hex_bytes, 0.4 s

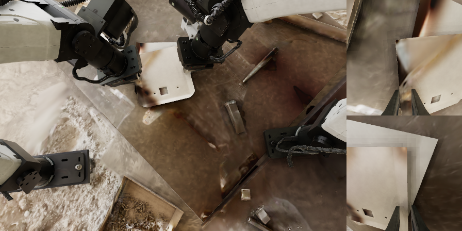R 36 496 235, -27 96 -5, 94 27 19, 16. L -106 496 208, 28 96 6, 94 -29 21, 17. Camera 516, -1 98 21, 100 1 0

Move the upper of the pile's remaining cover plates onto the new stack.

7F37D46E27AD7EB82AD5B80B82D6DC83C7E4800D4A
